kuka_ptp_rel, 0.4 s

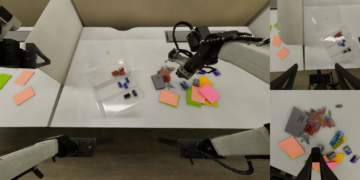R joints 12 100 78 -58 0 -33, 352 -231 103, 19 5 -98, 71 -70 10, 18. L joints 12 77 97 -84 7 12, 275 348 296, 46 -2 -89, -3 -100 1, 94. Camera 57 5 554, 41 1 -91, 1 -100 -1

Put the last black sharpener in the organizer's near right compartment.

R: PTP_REL {A1 5.76, A2 -1.13, A3 0.95, A4 -2.24, A5 0.05, A6 8.36}
R: GRIP(5.1)
